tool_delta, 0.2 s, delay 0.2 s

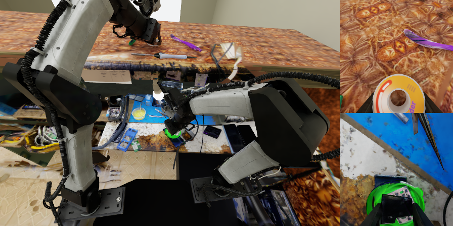R 42 520 353, -17 96 24, 82 0 57, 40. L -54 186 532, 39 63 67, 86 -1 -50, 54. Camera 553, 4 75 66, 100 -5 0

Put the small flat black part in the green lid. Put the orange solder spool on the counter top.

R500500500500500500513 L502500497500500500517
